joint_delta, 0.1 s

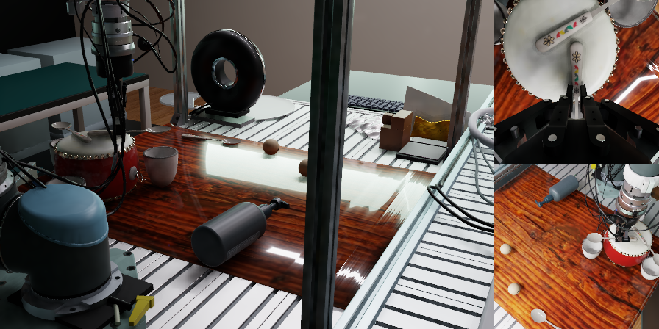R joints 16 -98 106 -97 -90 -111, 373 220 132, 0 0 -100, 79 61 0, 12. Camera -516 -587 507, 81 45 -37, 49 -87 0

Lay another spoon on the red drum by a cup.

R500501500500500500491
